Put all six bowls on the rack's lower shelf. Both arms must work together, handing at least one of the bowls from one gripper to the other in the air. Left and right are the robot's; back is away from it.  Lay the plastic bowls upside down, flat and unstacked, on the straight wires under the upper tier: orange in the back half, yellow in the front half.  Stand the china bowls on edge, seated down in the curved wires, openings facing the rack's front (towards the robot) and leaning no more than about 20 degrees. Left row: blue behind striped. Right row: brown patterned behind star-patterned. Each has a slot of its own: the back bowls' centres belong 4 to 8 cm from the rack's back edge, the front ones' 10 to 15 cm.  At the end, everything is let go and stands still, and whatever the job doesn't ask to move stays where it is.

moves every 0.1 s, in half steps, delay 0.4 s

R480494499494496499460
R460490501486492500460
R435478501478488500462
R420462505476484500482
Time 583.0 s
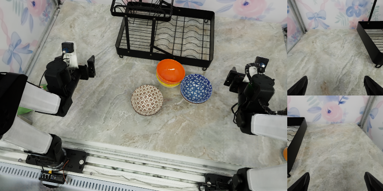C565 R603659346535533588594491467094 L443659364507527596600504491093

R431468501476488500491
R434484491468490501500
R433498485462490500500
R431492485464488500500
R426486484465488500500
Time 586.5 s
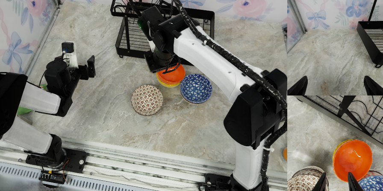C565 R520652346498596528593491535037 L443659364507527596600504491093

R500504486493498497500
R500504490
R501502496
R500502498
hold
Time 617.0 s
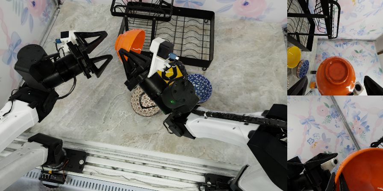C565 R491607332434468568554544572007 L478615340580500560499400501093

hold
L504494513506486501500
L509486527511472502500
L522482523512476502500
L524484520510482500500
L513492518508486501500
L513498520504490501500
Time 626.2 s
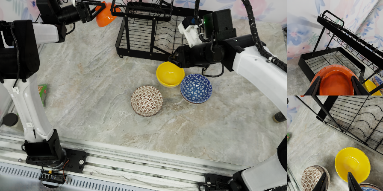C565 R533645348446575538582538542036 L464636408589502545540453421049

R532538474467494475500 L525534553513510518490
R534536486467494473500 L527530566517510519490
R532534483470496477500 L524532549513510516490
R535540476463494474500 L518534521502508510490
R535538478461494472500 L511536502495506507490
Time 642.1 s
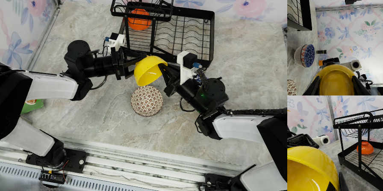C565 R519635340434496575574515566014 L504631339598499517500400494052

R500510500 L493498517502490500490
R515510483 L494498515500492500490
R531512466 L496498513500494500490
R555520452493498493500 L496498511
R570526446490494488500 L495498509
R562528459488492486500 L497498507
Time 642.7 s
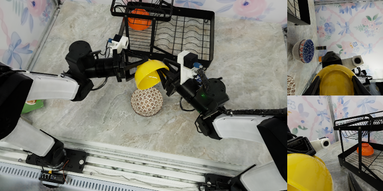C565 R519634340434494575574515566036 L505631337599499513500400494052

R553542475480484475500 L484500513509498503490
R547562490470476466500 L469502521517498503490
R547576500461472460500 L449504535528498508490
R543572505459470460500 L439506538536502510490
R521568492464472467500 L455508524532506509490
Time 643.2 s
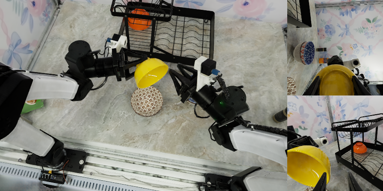C565 R531631333434496575574512566036 L504632339599500516501400493052

R520572485463470470500 L455514522532510511490
R524574484461470470500 L451520522535510514490
R524560488465474473500 L453518522531510513490
R531564491463476474500 L450518527533508513490
R532576483459474472500 L450522527533510513490
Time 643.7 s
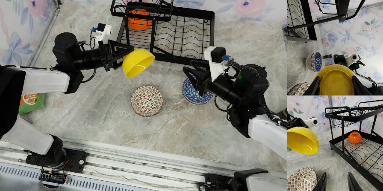C565 R541637338430521568570507571036 L493631348598501522506403475052

R527570481462476476500 L455524524528510512490
R531568481462476476500 L450522527531510513490
R533566476460474476500 L450522527533512513490
R528560475462476480500 L455520524528512512490
R532560474460476478500 L452524526528510512490
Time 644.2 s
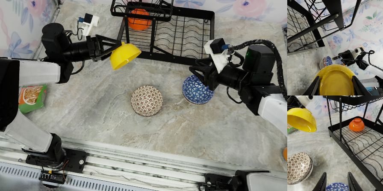C565 R549641343429542557564504576036 L481632358597503525515412454052

R533564468458476477500 L450528527530512511490
R530558471460480480500 L457526521526510508490
R537566467458480477500 L458526527528510510490
R541570465455480475500 L461526531530510509490
R535562466460482480500 L470520527525512506490
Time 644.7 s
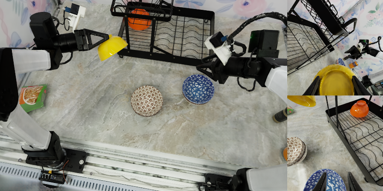C565 R555646346432559543556504583036 L470633367596507526523427435052

R523552458465488487500 L477520534527510506490
R510540450471492495500 L489522542529510505490
R501530455476494500500 L497518533523510502490
R500524464478496504500 L507516539525508504490
R499522468480498503500 L513512540527506504490
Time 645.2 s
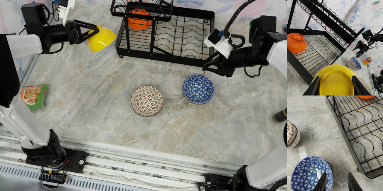C565 R562653348439574530549506587036 L460635378595509529529446421052

R499522470480498503500 L518508548531504503490
R500520474483500505500 L521508543527502504490
R500516478485500505500 L528506534523504502490
R500508486490500504500 L531502527518504501490
R496502490494500503500 L526502522514504502490
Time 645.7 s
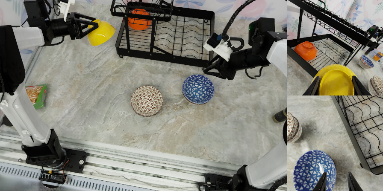C565 R562654345440576525547509588036 L459638388595508530531463413052

R495498497 L523506516508504501490
R496498499 L521508515506504499490
R496496501 L522510512506504499490
R496496501 L522512511506504499490
R496498501 L522510511
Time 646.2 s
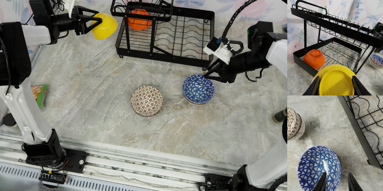C565 R563657343440577520548515587036 L462638395594507532533476409051

R496498501 L519508505
L516508501
L516510497496506499490
L515510495496506499490
L515512495496506499490
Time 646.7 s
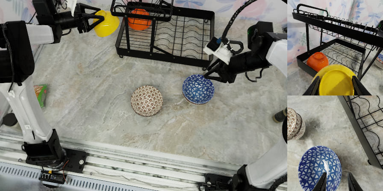C565 R563657343439577520548515587036 L463638398594505533534482408051

L515514493494506499490
L513512494494506499490
L509508494496504499490
L503502495
L501500496
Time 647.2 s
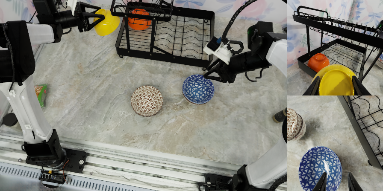C565 R563657343439576520547515587036 L464638398594505533533482407051

hold
hold
hold
hold
hold
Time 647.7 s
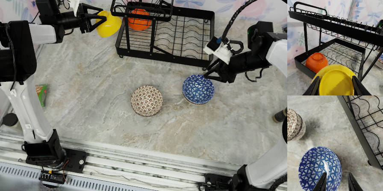C565 R563657343439576520548515587036 L465639398595505531532481407051

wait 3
R504518501502500498500
R508534501
R510542500503500495500
R507540507503500495500
R506536511505498495500
R504534513503498495500
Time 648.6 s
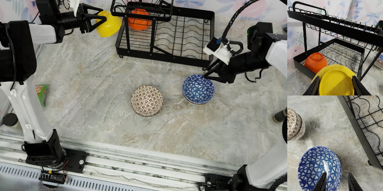C565 R563659342439576520548515587036 L465639397595505531531481407051

R502534510
R499532508
R497530507
R495528507
R493526507
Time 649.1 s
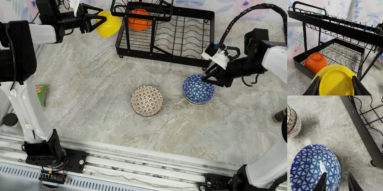C565 R563664343439576521548514587036 L465639397595505531531481407051

R495522505499500494487
R498518502499500494487
R500516502497500494492
R502514502
R502514502
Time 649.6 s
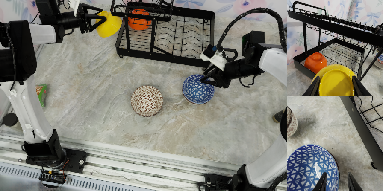C565 R562666344439576522547513587030 L465639397595505531531481407051

R503512504
R503508504499500496478
R503504504502500498478
R503500504502500498492
R502500502500500500493
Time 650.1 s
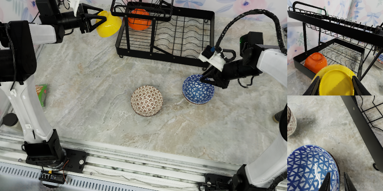C565 R562668343440577521547513587023 L465639397595505531531481407051

R502500502500500500493
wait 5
R502478500 L522502500499500496490
R500458500 L545502501499500494490
R500428500504500499493 L563504502499500492490
R492400501507498503493 L570506507498498490490
R489390498507498505493 L556504509498496490490
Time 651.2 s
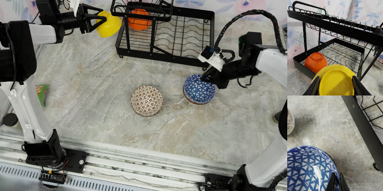C565 R562668344441578521548513587008 L465639397595505531531481407051

R485378507517496505493 L540500512501494492490
R482370515525494502493 L529498513501492494490
R479370520531492501493 L525496514501492494490
R478374536538490498493 L528502512501494494490
R478380548544488497493 L530508509499494494490
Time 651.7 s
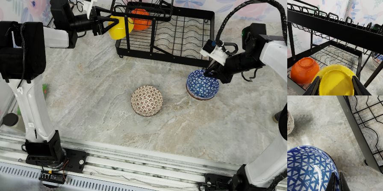C565 R564660346445581522549510587008 L478641396596501527527477406051

R481396544540490497493 L524508510499494494490
R480400552544488495493 L522510509501494496490
R480404562550488494493 L520514509501494496490
R481412558546490494493 L514514510501494496490
R482412572550488494493 L508530511502494498490
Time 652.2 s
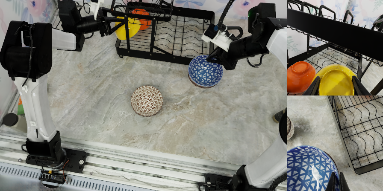C565 R563646354448580532544493589008 L484641396596498528526476407051

R483412582554488493493 L500542512502494500490
R484420574548490496493 L498538512502494500490
R483422582554488493493 L500538510503494506490
R483420590559486490493 L502534510506494513490
R481422605567486489493 L506534509509494519490
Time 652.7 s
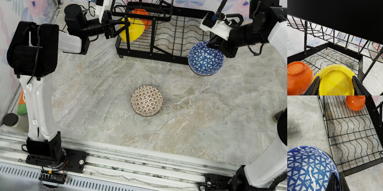C565 R562638364452577543538474589008 L487646396596497528526475407051

R480422613575484488493 L512538508508494523490
R480432613579484487493 L515532506508496523490
R480438611581484485493 L515524506508496523490
R479452603583484484493 L509508507507496517490
R479466595581484485493 L506506509502496512490
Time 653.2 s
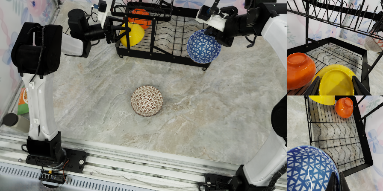C565 R561637377455571554529454584008 L487654396596503529529477407051

R476470589583484484493 L502506510499496508490
R477464591586486484493 L500504510499496506490
R471450592592486483493 L499504508497494507514
R465436593597486484493 L499504508497494505513
R454428589592486483493 L497504509497494505512
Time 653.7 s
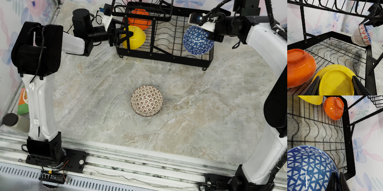C565 R559646390456559568516431571008 L490656396595509529530484406051

R448434580585490484493 L499494506
R435442572574492484494 L485492505
R431450562564494485494 L470490505
R432454554553496487494 L450478506
R439456547545498488494 L440466508
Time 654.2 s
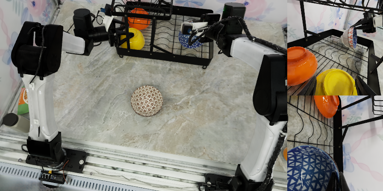C565 R554650404455536582503409542007 L489658397594512531533484407063

R449458535535500492494 L442460508
R458460527532500495494 L456446505508506497500
R469462521528502495494 L470440501510508496500
R477460520526502498494 L477440498510508496500
R481458517524502498494 L477446498510508496500
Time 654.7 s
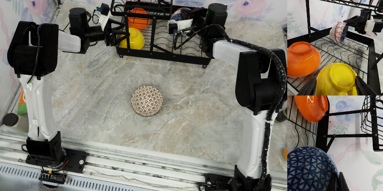C565 R543647414455518587493402517007 L482659399593515533536480409063

R485458517522502498495 L477452498510506496500
R484458515522502498495 L480454499510506496500
R484456515522502498495 L480454499510506496500
R484456513522502500495 L482452501512506496500
R484456513522502500495 L482452499512506496500
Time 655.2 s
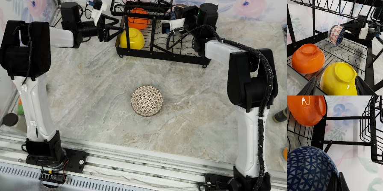C565 R538647417454515588491401512007 L478653399594515532534480408063

R489456510520502501495 L486456498512506496500
R493456507518502501495 L488462498512506496500
R495456505518502501495 L492464499512504496500
R495456505517502503495 L492466499512504496500
R492456503517500503495 L492466499512504496500
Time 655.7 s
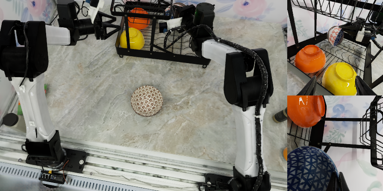C565 R536647419455513588489401509007 L476651400594515532534480408063

R492456503517500503495 L492466499512504496500
R494456503517500503495 L492468499512504496500
R497458505517500503495 L494474501510502498500
R499460504514500502495 L498484500506502499500
R500464502512500502495 L500494500
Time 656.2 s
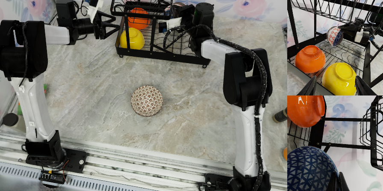C565 R536647419455513589488401509007 L476650399594514531533480408063

R502476500508500501495
R500480500506500501495
R500484500 L500504502
R500486500 L500504502
R500488500 L500504500
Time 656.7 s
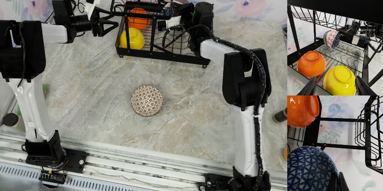C565 R535644419455508589489401504007 L475646399595511530532484406063

R500490500 L500504500
R500492500 L500504500
R500492500 L500504500
R500492500 L500504500
R500492500 L500504500
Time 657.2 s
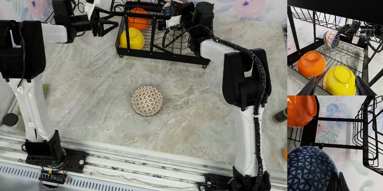C565 R535643419455507589489401502007 L475646399595511530532484407063

R500494500 L500504500
R500492500 L500504500
R500494500 L500504500
R500494500
R500494500
R483502507502504502495
R464512514504508501495
R453522520506510501495
R448544519502510502495
R470572513494508501495
R493582509490508500495
R512572508490506500495
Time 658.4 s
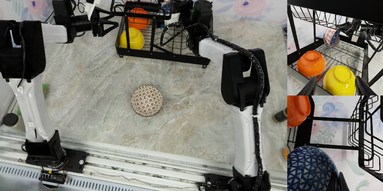C565 R532638421457501590490401497007 L475646399595512530532484407063

R515558508492506501495
R512546500492504501495
R511542492492504501495
R510544486490504502495
R509550480486502502495
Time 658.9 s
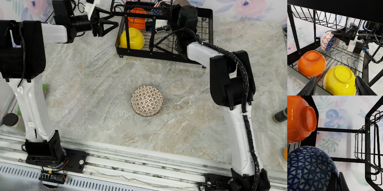C565 R525646422458503591490401499007 L475647400595512530532484407063

R510540484488502502495
R511522490492502503495
R509540492474502504495
R509558490460500505495
R507562491458500505495
